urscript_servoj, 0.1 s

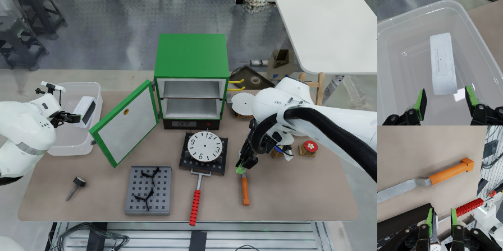R joints -5 -4 23 -135 34 108 104, 350 -170 80, -43 39 -81, -85 11 51, 30. L joints -34 -12 40 -149 -38 175 56, 558 477 102, 61 -12 -79, -22 -98 -2, 65. Camera 1 -1 867, 56 1 -83, 1 -100 -1
servoj([-0.0841, -0.0783, 0.4068, -2.3513, 0.5883, 1.8802, 1.8220]) # right
rq_move(168) # right
servoj([-0.5933, -0.2165, 0.6961, -2.5929, -0.6646, 3.0622, 0.9845]) # left
rq_move(63) # left

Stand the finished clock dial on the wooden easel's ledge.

servoj([-0.1054, -0.0337, 0.3787, -2.3313, 0.6575, 1.8452, 1.8757]) # right
rq_move(166) # right
